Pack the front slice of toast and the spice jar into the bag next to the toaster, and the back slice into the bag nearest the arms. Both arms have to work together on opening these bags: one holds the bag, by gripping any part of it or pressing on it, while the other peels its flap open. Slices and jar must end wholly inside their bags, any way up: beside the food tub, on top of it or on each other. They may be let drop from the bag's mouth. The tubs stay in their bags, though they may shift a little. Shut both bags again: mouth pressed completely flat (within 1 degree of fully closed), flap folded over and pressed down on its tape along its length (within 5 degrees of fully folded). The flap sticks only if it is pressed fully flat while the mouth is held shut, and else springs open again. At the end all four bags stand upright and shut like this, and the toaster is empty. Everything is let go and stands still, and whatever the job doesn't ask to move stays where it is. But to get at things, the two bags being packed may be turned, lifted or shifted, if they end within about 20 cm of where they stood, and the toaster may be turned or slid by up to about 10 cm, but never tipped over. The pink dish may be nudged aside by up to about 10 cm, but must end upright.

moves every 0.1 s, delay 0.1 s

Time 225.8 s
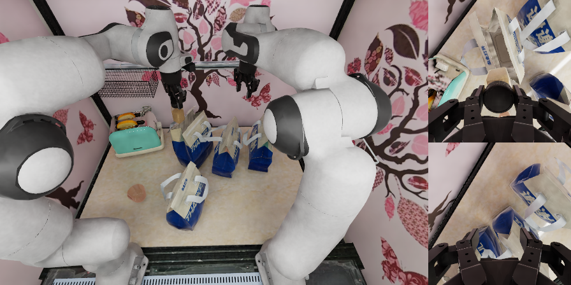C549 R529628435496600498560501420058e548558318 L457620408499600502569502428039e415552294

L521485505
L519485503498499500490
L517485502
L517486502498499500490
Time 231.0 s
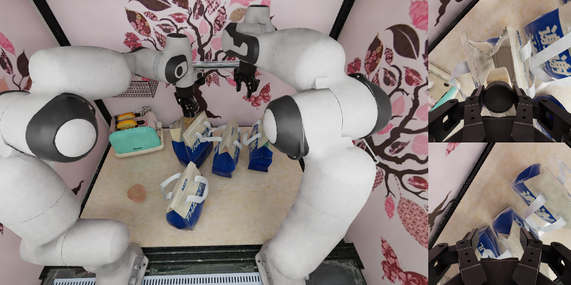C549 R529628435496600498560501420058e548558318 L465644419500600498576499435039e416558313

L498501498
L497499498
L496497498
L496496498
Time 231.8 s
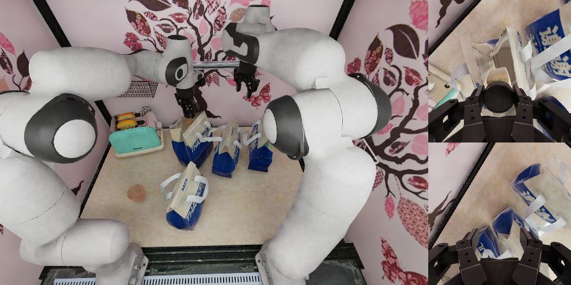C549 R529628435496600498560501420058e548558318 L465644419500600500576500435039e416558312

L498499499
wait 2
L498499499
L498499499
L498499499
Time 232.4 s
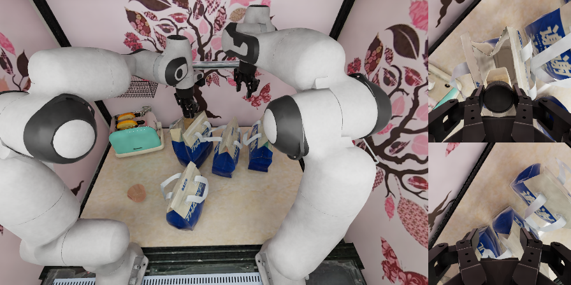C549 R529628435496600498560501420058e548558318 L465644419500600500576500435039e416557312

hold
hold
hold
hold
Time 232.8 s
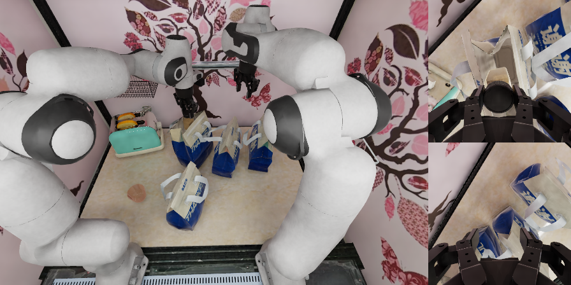C549 R529628435496600498560501420058e548558318 L464644419500600500576500435039e416557311

hold
hold
L501500501500500500525
L501500501500500500525
L501500501500500500525
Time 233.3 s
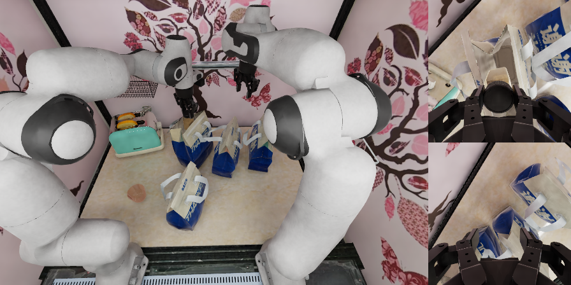C549 R529628435496600498560501420058e548558318 L465644419500600500576500435046e416557311

L501500501500500500518
L500501500500500500509
hold
hold
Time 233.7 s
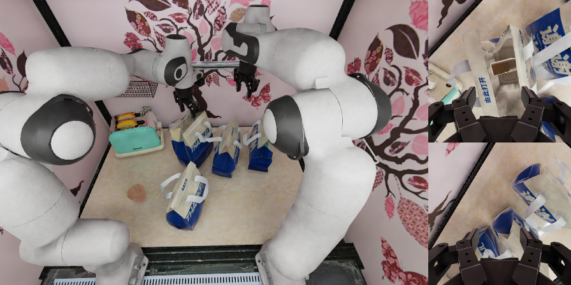C549 R529628435496600498560501420058e548558318 L465644419500600501576501435064e416557311

hold
hold
hold
hold
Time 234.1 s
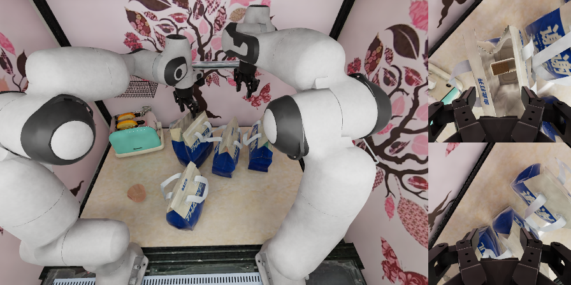C549 R529628435496600498560501420058e548558318 L465644419500600501576501435064e416557311

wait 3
L493485500502504501500
L486468498503508503500
L472469495505510503500
L460474490505510504500
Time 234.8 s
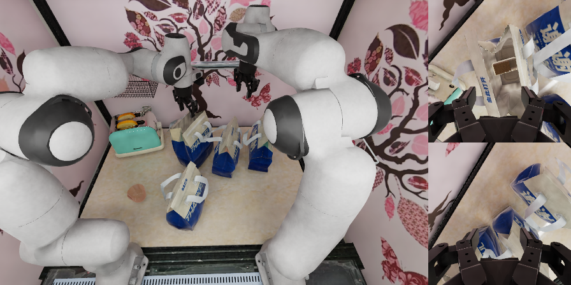C549 R529628435496600498560501420058e548558318 L462640420499600504571503430064e415556308

L452484485504510504500
L448494483503509504500
L449499483504509503500
L450501483504509502500
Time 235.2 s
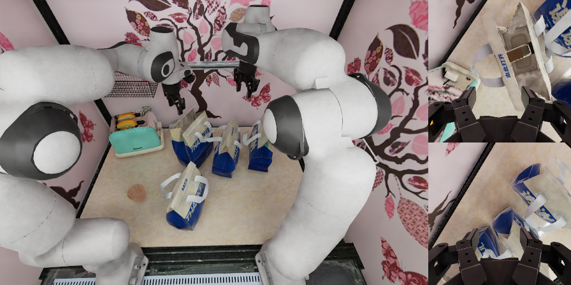C549 R529628435496600498560501420058e548558318 L448636417495600508563510423064e414553300

L464500485503506501500
L465499484503506501500
L465499484503507500500
L460499484504508500500
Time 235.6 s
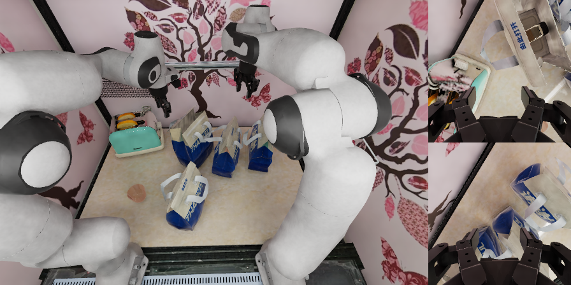C549 R529628435496600498560501420058e548558318 L435636414492599512557514419064e413552292

L468499487503506499500
L466500487503506500500
L465501488504507500500
L461503488504508500500
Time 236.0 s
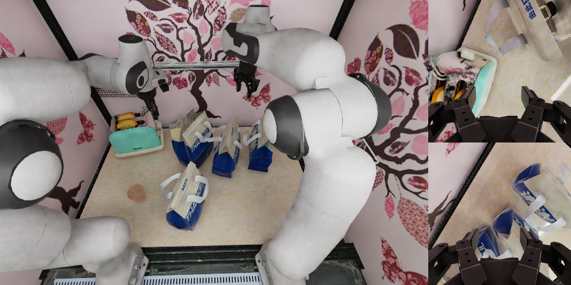C549 R529628435496600498560501420058e548558318 L425637412491598515551517416064e413551286

L458509491505509500500
L458515495505510500500
L464517497504509500500
L469524502504509501500
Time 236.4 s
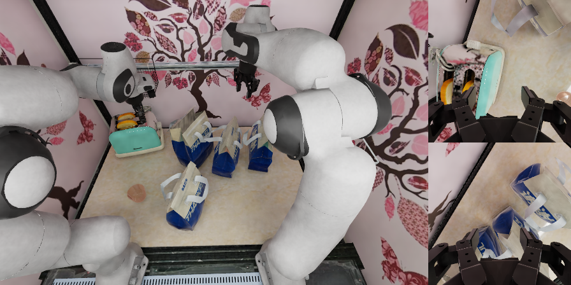C549 R529628435496600498560501420058e548558318 L410641410491597521541523412064e412551282

L473528507504509501500
L474532512504509501500
L475535517504509502500
L476535520504508502500
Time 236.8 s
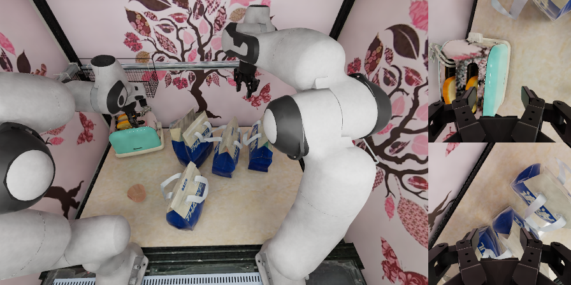C549 R529628435496600498560501420058e548558318 L402649412491596527532528410064e410551284

L479533521503507502500
L483527519502506501500
L487519520501504501500
L489513520
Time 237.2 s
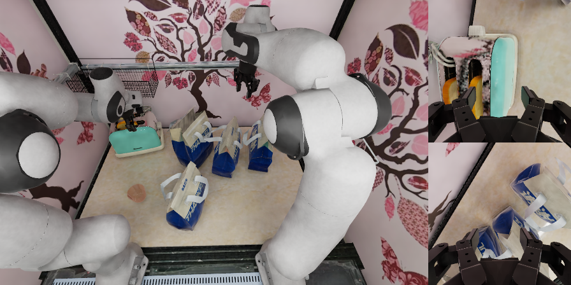C549 R529628435496600498560501420058e548558318 L397657416491595530526531409064e409551290

L491508520
L492505520
L492504520
L492505519
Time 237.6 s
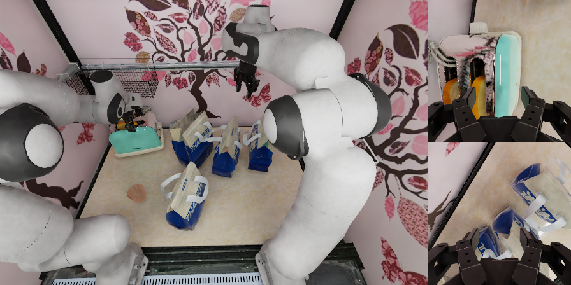C549 R529628435496600498560501420058e548558318 L395659419491595530525532408064e407552294

L492505519
L492506518
L493505516
L495504514
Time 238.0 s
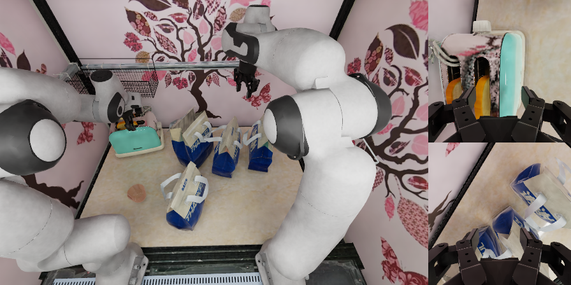C549 R529628435496600498560501420058e548558318 L394660421491595530525532408064e407552296

L496502512
L497501511
L497501510
L497501509
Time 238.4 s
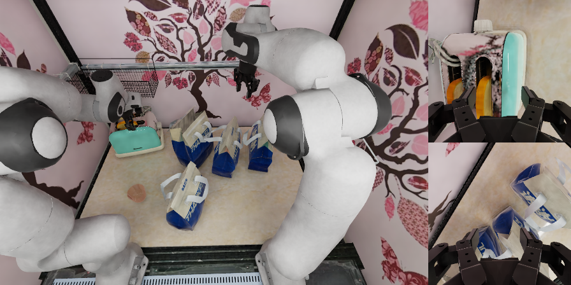C549 R529628435496600498560501420058e548558318 L393661422491595530525532408064e406553298

L497501509
L497501509
L497501509
L497501509
L497501509
L497501508
L498502506
L500501503
hold
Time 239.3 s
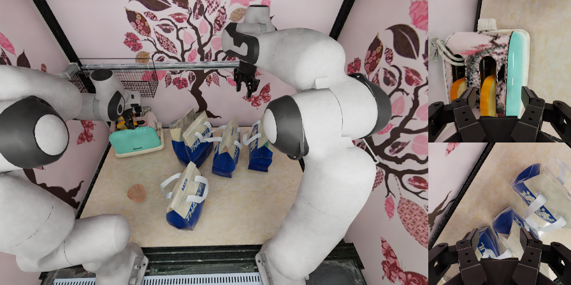C549 R529628435496600498560501420058e548558318 L392661424491595531525532409064e406553300

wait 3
L506508501
L511516503
L514522505
L516526507
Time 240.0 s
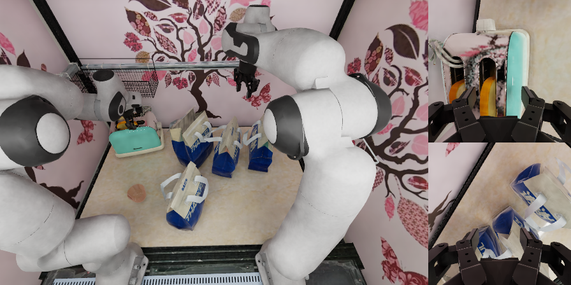C549 R529628435496600498560501420058e548558318 L393663424491595530523531408064e406553301

L513524506500497499500
L510520505501497498500
L507515504501497498500
L504512503501497499500
